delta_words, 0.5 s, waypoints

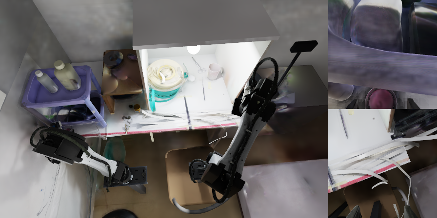R 315 686 377, 13 87 47, 96 0 -28, 48. L -545 917 373, -21 50 84, 97 -1 25, 53. Camera 938, -2 87 49, 100 2 0

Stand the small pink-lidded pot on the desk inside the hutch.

R right 0 open 1 L left 3 down 4 near 1 tipnear 1 ccw 1 close 1
